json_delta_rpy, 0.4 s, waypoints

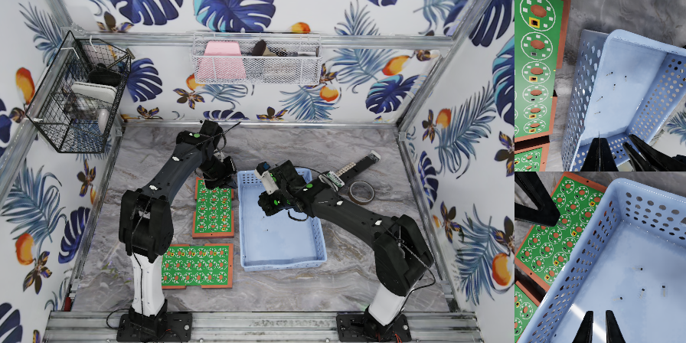R 339 6 122, 32 48 -82, 56 -79 -25, 13. L 390 97 139, -1 -49 -87, 31 -83 47, 2. Camera -110 43 981, 55 -2 -84, 0 -100 2

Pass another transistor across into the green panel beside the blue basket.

{"right": {"position": {"x": -6.6, "y": 0.4, "z": -29.2}, "rotation": {"roll": -5.9, "pitch": 14.8, "yaw": -19.4}}, "left": {"position": {"x": 20.1, "y": 22.9, "z": -9.2}, "rotation": {"roll": 10.1, "pitch": 7.4, "yaw": 20.9}, "grip": 0.00}}
